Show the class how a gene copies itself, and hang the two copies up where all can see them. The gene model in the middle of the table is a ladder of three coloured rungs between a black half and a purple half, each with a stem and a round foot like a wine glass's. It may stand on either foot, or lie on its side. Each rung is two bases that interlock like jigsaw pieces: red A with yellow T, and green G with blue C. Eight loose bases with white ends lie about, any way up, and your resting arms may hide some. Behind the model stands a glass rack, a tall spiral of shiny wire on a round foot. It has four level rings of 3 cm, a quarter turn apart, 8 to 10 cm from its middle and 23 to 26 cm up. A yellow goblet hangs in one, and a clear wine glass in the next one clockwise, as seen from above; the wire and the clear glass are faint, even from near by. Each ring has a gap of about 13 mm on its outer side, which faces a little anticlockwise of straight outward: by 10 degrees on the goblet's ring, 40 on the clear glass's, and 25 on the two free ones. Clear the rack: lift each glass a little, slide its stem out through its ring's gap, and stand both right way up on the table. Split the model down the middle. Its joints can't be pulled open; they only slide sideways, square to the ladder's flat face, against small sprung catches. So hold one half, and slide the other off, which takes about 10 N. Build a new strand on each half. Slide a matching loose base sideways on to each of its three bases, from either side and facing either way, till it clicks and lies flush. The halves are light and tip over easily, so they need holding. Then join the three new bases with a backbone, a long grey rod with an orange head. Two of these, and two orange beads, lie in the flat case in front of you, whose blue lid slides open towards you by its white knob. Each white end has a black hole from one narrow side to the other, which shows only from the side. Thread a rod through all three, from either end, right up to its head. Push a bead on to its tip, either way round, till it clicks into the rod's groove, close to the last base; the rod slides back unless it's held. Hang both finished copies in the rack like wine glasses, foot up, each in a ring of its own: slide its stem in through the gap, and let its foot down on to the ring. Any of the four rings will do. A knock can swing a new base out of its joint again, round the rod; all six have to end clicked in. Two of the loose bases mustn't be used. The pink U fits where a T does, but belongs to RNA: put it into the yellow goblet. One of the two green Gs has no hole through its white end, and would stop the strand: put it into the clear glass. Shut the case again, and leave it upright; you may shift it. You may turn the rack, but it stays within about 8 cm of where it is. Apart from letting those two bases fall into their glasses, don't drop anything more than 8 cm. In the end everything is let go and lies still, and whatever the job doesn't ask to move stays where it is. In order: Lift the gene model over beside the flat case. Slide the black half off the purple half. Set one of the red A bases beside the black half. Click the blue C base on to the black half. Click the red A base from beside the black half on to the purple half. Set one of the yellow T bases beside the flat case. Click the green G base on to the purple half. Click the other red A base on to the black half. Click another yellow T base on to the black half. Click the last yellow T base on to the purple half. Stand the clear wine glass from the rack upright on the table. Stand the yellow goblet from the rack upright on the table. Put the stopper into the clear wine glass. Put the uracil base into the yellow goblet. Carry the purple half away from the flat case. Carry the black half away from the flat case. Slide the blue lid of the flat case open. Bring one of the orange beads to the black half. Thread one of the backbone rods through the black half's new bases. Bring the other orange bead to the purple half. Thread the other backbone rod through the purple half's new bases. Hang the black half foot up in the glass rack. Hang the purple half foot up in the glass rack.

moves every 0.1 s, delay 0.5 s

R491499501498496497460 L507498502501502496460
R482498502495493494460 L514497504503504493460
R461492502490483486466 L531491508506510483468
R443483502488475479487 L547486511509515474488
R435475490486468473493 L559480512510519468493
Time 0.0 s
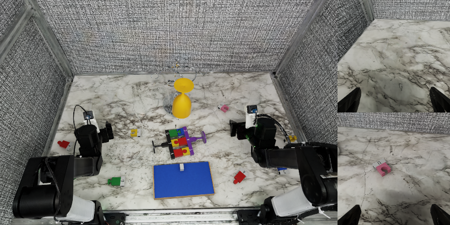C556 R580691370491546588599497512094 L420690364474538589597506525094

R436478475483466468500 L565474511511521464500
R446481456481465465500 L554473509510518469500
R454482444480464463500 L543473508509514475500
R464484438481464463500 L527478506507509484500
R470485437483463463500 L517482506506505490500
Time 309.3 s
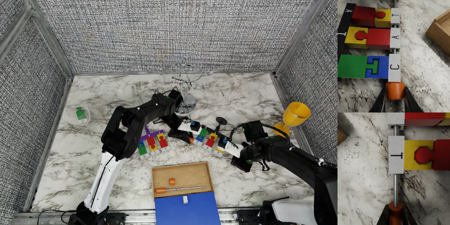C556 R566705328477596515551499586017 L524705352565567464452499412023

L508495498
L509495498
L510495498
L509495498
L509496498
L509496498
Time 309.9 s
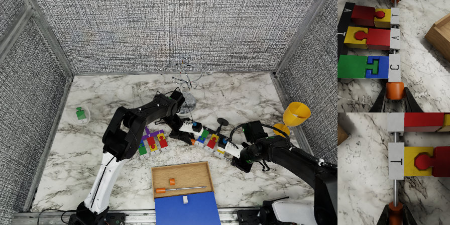C556 R566705327477596515551499586017 L526705350564567463452498412023

L508497497
L509497497
L509498496
L508498496
L509498496
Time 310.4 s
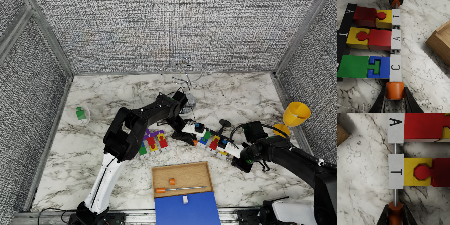C556 R566705327477596514551500586017 L529705349564567463452498412023

L511498495
L512498494
L511497494502502499490
L510497494
L506498497
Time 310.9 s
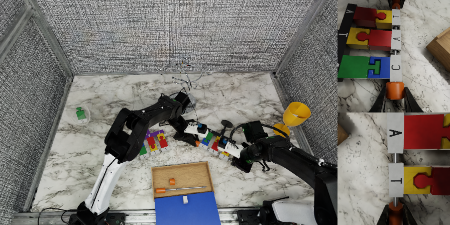C556 R566705327477596515551499586017 L530705348564568463453497412023

L504497499
L501497500
L499497502
L500497502
L500497502
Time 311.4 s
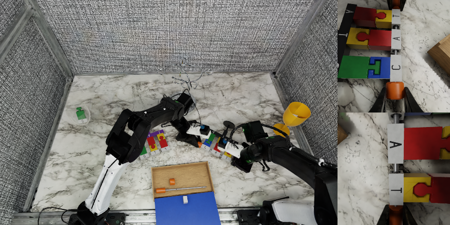C556 R567705327477596515551499586017 L533705347564568463452498412023

L500497502
L500497502
L500497502
L500497502
L500498502
L500497502
L500497502
L500498501
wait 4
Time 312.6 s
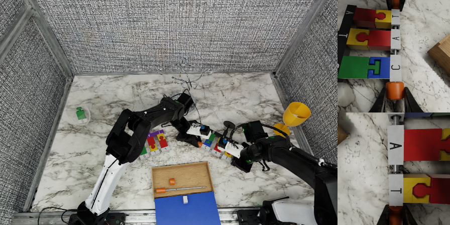C556 R566705328477596515551499586017 L533705347564568463451499413023

R501501498
R502501498
R502501498
R502501498 L503500498
R501501498 L505500497
R501501498 L506500496
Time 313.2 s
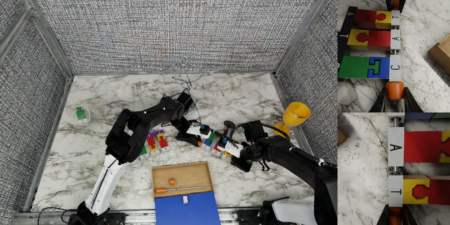C556 R566705328476596516551499586017 L533704347564568464451499413023

R501501498 L507500495
R502501498 L506501496
R502501498 L503501497
R501501498 L501501499
R500501498 L499501500
R501501498
R501501499
R501501499
hold
R501501498
R501501499
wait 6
R501500499499500499519 L500500499500500499518
R501500499499500499519 L500500499500500499518
R501500499499500499517 L500500499500500500515
hold
R501499501 L499501498
hold
hold
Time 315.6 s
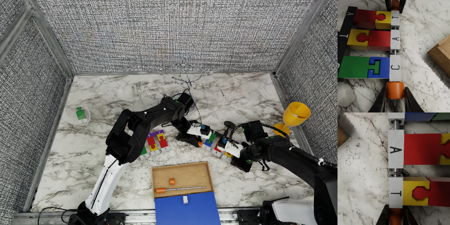C556 R566706328476596514551500586034 L533704347564568464451499413039

R501498501 L498499500
R502496500 L498497501
R503490500 L496491503
R504485498 L493486505
R504478498 L491480506
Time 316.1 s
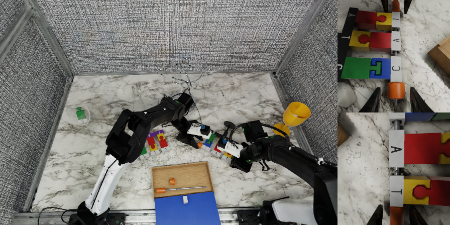C556 R566705327476596514551500586035 L533704347564568464451499413039

R505476496 L489475509
R505476494 L488473511
R505478492 L487473509
R491483495501496502500 L478474507499495502500
R477487498503492505500 L470473505498490506500
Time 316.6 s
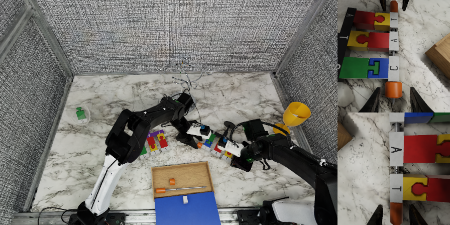C556 R566702328476596514551500586035 L532703346563568463451498413039

R452494500505486511500 L452473505497479511500
R431497502507481516500 L437475506495470517500
R418497499508478520500 L426480510494462520500
R414499494508479522500 L423484517495458522500
R415497484506479524500 L420490516494455522500
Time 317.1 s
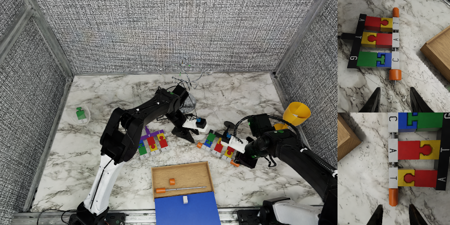C556 R566694327475596516549498587035 L526693350565568466454499411039

R417497475504479525500 L419494513493454522500
R422495468501479524500 L417497507492452521500
R426494463500479523500 L416496502492451520500
R439499469499484519500 L415498494492449519500
R451505476499489516500 L415499489493448518500
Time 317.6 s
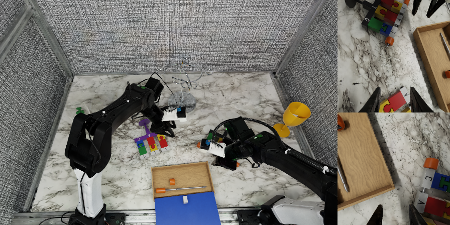C556 R541693324457589512522498597035 L502681350562577485491488401039

R468509488499495511500 L417501483493447517500
R478508494500498509500 L419503479494447517500
R486502499500500507500 L423505475495447516500
R490499499500500506500 L426506472496448515500
R494499498499500505500 L441506477497457512500
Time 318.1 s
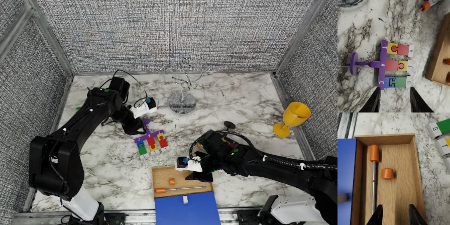C556 R513695309436577495492499600035 L468676349544589513556485418039

R496500496499500504500 L454506483497466510500
R497501495499500503500 L471506492497479508500
R498502495 L481506497497487506500
R498501496 L487505501498492505500
R497499498 L489504501498494505500
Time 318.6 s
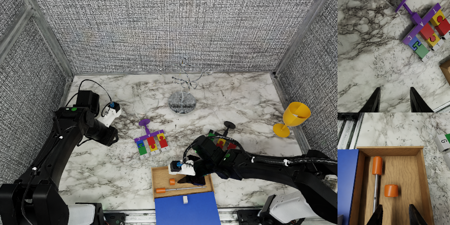C556 R508697309432574495491498600035 L441675338517594529594493467039

R498499499 L490504501498496505500
L490504501498496505500
L492504502498497504500
L494503501499498503500
L497503501
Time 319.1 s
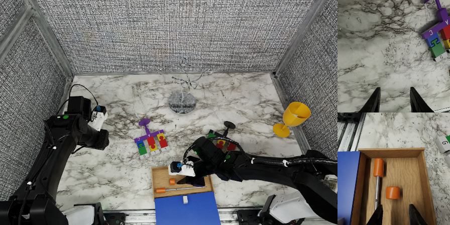C556 R508697308431572495491499600035 L437676335510595530598496481039

L499501501
hold
hold
hold
hold
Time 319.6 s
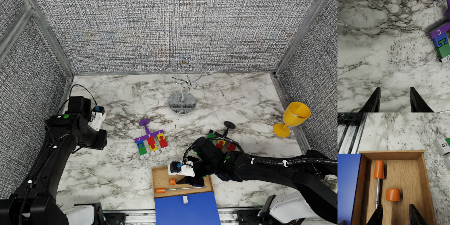C556 R507697308430571495491499600035 L434676335505596529599499485039

hold
R498505499
R496510498499499499500
R494514498
R493512500
R493506502
R492503504502501502500
R492503504502501502500
R493504504
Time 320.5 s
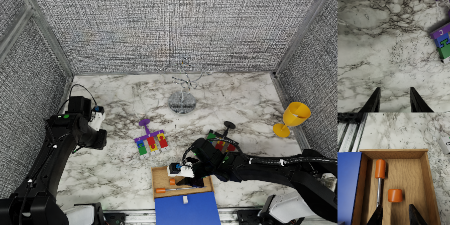C556 R507699307431572493490500600035 L434676336504596529599500485039

R493505504
R493506504
R494504504
R496502505502502501500
R498500506502502501500
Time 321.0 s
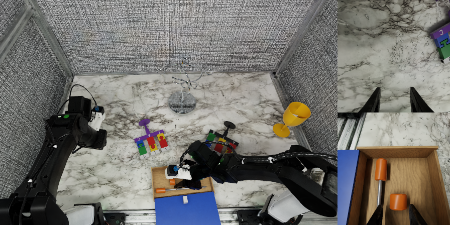C556 R505703306432572491489501599035 L434677336504596529599500485039

R498500505502502501500
R499500505
R499500505
R499500504
R500500503
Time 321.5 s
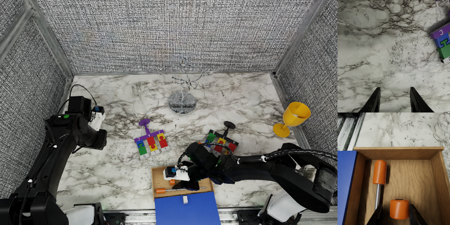C556 R503705306431572491489501599035 L434677336504596529599500485039

R500500502
hold
hold
hold
hold
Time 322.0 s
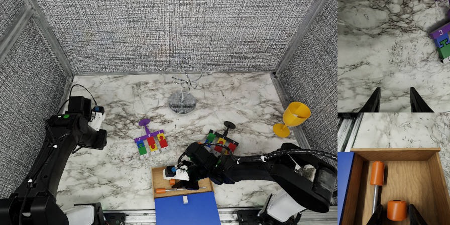C556 R503705307430572493490500600035 L434677336504596529599500485039

R500500500500500500464 L500500500500500500489
R500500500500500500464 L500500500500500500489
R500500500500500500477 L500500500500500500494
R500500500500500500477
R500500500500500500477
hold
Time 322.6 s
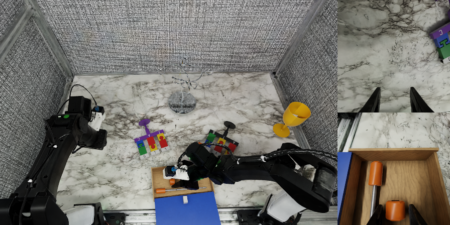C556 R503705307431572494490500600023 L434677336504596529599500485034

R500496500
R500492500
R500482500 L501500500500501500500
R500471500 L503501500
R499463507501498500490 L518504498499509500500
R497460514502497500490 L532507497499517500500
R499471532501491497490 L552511491499528500500
R504481546500486495490 L563514487499534500500
R509492558499481495490 L568515479500538501500
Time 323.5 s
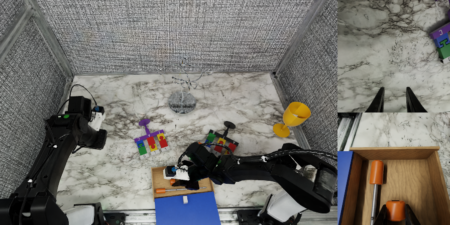C556 R504704307431572493491500600023 L434677336504596529599500485029

R515501557498477496490 L568514475500539501500
R520510547496477499490 L564514468500539501500
R520514541495478502490 L560514464501539500500
R516513523495482503490 L555516456500540500500
R511510512496486504490 L552516451500540500500
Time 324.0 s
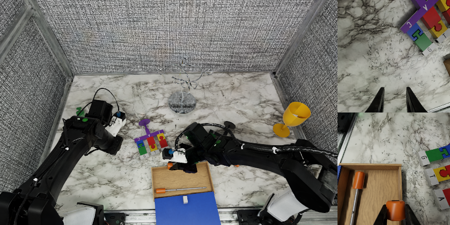C556 R501691326432573494487496599023 L455681331514596523587499451029

R506501497496489504490 L545516450501538500500
R500495491496492504490 L540516450501536500500
R499493491497494504490 L528519463501527500500
R499493492497496503490 L521521476500518499500
R499493493496497503490 L512519490501509499500
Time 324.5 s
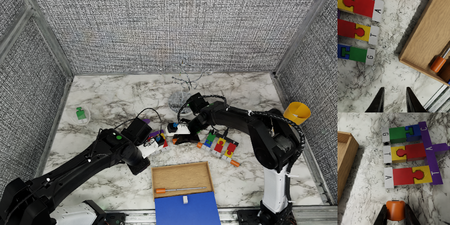C556 R507698349436575484473497596023 L478687316522597513552499415029

R499493493496497502490 L508515498501504498500
R499494495497498502490 L507507501501503498500
R499496497 L506502502
R500500497 L504500501
L503499500
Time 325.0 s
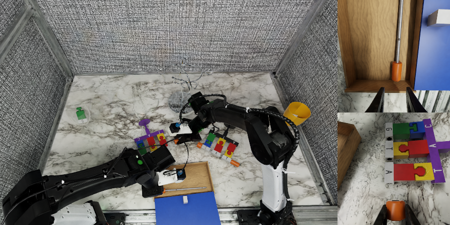C556 R508700349435574480467497594023 L490695299524597502515499401029

L502499500
L502499500
hold
hold
L502499500
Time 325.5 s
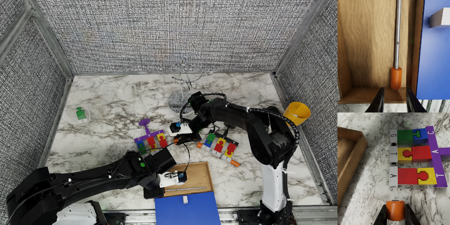C556 R508698347434572476465499593023 L491698299525597503513499401029

L502499500
L502499501
L502498501
L502498501
L502498501
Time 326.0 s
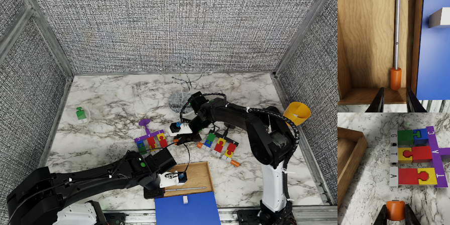C556 R508698347434572476464499593023 L492698299525597502512499401029

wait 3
L502505499
L505510499500502500500
L506514499
L504516499500502500500
L501513499
L498513498
L498514498
L497514497
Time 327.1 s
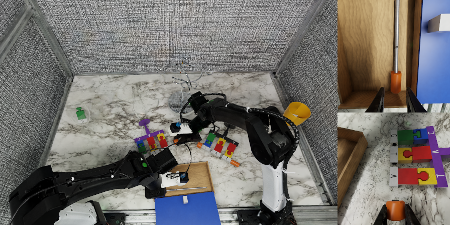C556 R508698347434572476464499593023 L493699299525597502510499401029

L496515497
L496514497
L496513498
L496510498
L495508497
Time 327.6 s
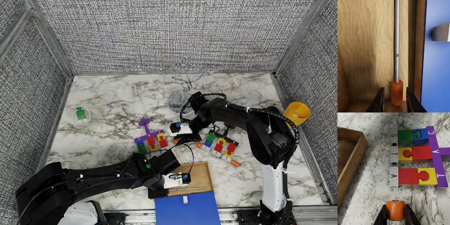C556 R508698347434572476464499593023 L495703299526596502509500400029

L494506497
L493506496
L493507497
L494505497
L497502499
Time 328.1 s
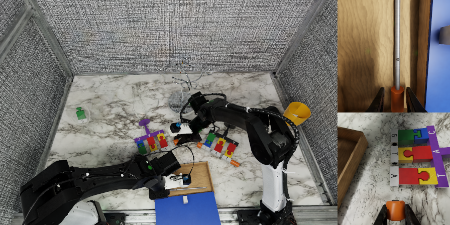C556 R508698347434572476464499593023 L496705299527596502509500400029

hold
hold
hold
L499500500500500500471
L500500500500500500471
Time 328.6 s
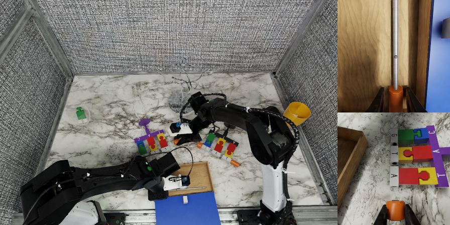C556 R508698347435572476465499593023 L495706299526597502509499400029

L500500500500500500484
L500500500500500500484
L500500500500500500483
R499501500 L500496500
R498503500 L500491500
R497508499 L500481500
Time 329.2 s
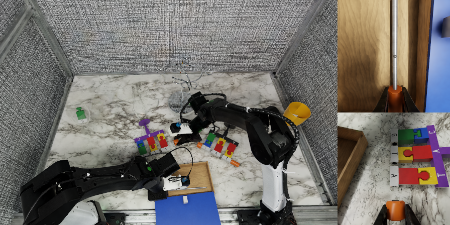C556 R508698347435572476465499593023 L495706298525597501509499400017

R495511499 L500470500
R493513498 L496463506
R491512499500501500490 L491461511501499499490
R490509499 L471470522501497502490
R490506500 L454478531500496503490
R492503500 L438485534500496504490
R493502500 L432487532499498504490
R495501500 L429492525499500503490
R496500500 L428497519498502502490
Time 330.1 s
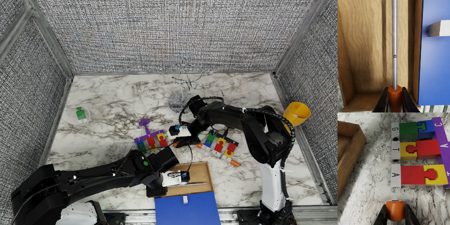C556 R507703346435572475465501594023 L493697301526596502510500401017

R497500499 L428502512498503500490
R497500499 L428507508498503499490
R497500499 L429509499498503497490
L431509493499503496490
L437511484500503495490
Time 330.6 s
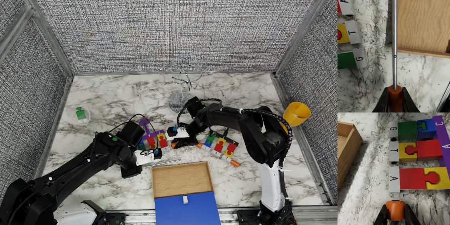C556 R505704346435572476466501594023 L464692318521597507527501404017

L443512479501504494490
L464516481502506494490
L483518487502507494490
L503520495502508496490
L510519502502506497490
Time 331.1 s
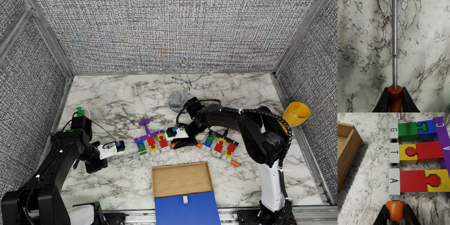C556 R504704346435572476466500594023 L434695321521597509538500408017

L512515505502504499490
L513511507
L513506507
L512503506
L511502503499498498490
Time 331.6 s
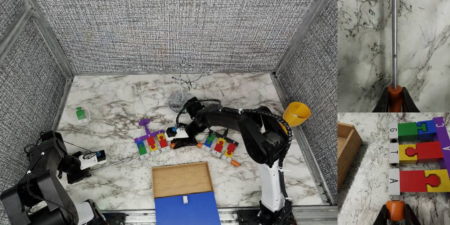C556 R504704346435572476466500594023 L421703314525596510538499408017

L509501501498497498490
L507501499498497497490
L505501498498498498490
L505501497498498498490
L505501497498499497490
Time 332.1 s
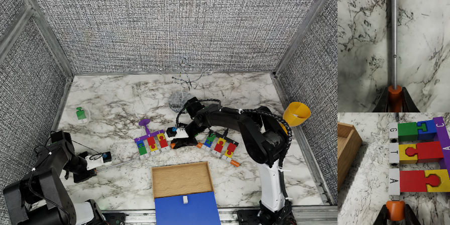C556 R504705346435572476466500594023 L425706317524596511534503406017

L505500497498499497490
L504500497
L503500497
L503499498
L502500498
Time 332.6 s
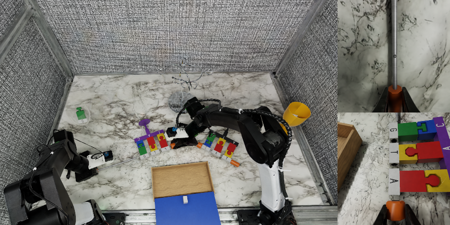C556 R504705346435572476466500594023 L426706318524596512535503406017

hold
hold
hold
hold
R499499500 L499500499
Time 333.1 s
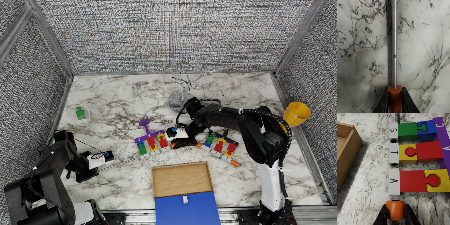C556 R504705346435572476466500594023 L427706317526596511536501407017

R498499499 L499500497
R497499499 L500500497
R497500499 L502500497
R497499500 L502499498
R498499501 L503498500
L502498500
L502498501
L501498500
L501498500
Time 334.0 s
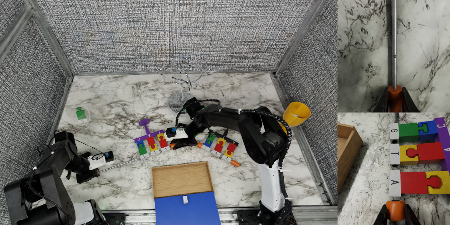C556 R504705345435572476466501594023 L427707316527596509536499407017

hold
L500498501
hold
hold
hold
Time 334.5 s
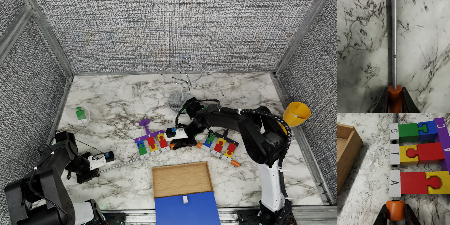C556 R504705345435572476466501594023 L428707316527596509536499407017

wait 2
R501500500 L502500501
R501500500500499501490 L503500501
L505500502
R500500499 L506500503
L506500503
L506500504
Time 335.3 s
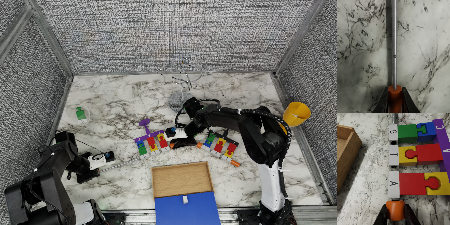C556 R504704345435572476466500594023 L428706316527596510536500407017

L506500505
L506500505
L505500506
L505500506
L502500505
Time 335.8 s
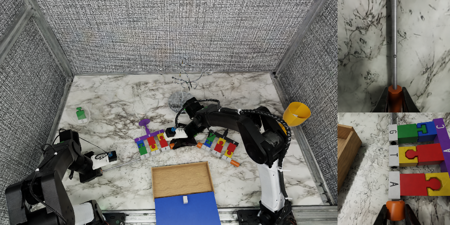C556 R504705345435572476466500594023 L431706316527596509535499406017

L500500504
L499500503
L499500503
L499501503
L499500503
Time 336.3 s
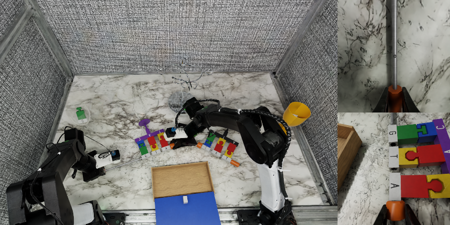C556 R504705345435572476465500594023 L433706317527596509536499407017

L499500503
L499500502
L499500502
hold
hold
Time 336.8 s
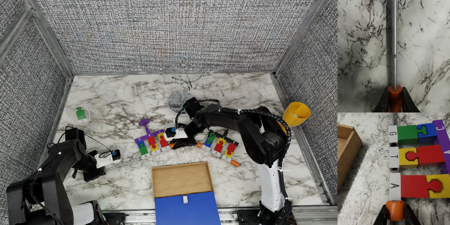C556 R503704345435572476465500594023 L434706318527596509536499407017

hold
L503500501
L507500502500499501490
L512500502
L514500502500497500490
L515500502499497500490
L516501502499497499490
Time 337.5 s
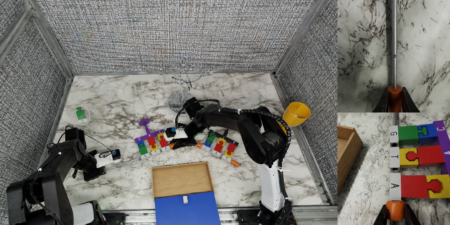C556 R503704345434571475465500594023 L434706318527596510536500407017

L518501504499497499490
L519501505499497499490
L520501506
L520501507499498498490
L520501508499498498490
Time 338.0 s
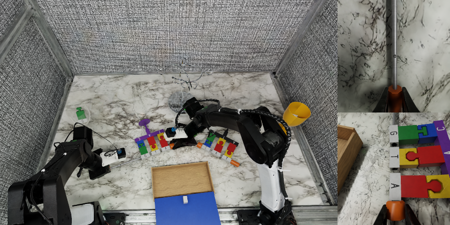C556 R503704345434571475465500594023 L439706320526596511536501407017

L520499510
L521498511501499498490
L520497512
L514498511
L512497511501499498490
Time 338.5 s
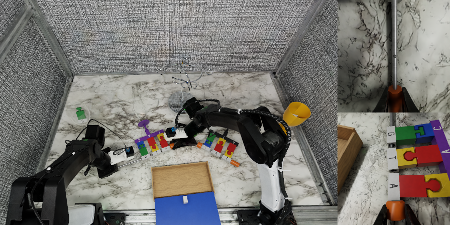C556 R503704345434571475465500594023 L446707321526596511537500407017

L511497511
L512497512
L512497511
L511497511
L511497511502500498490
